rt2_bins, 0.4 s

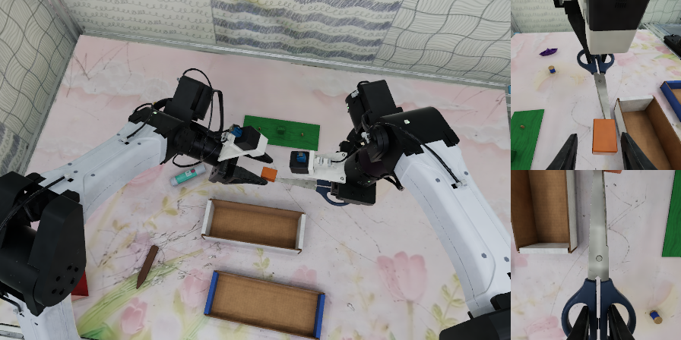R 382 -114 126, -1 20 -98, 100 1 -1, 18. L 394 29 126, -10 -92 -39, -99 10 2, 43. Camera 150 12 767, 35 4 -94, 15 -99 1

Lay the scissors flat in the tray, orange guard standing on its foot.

0 128 128 128 128 128 128 222 128 127 127 127 129 127 133
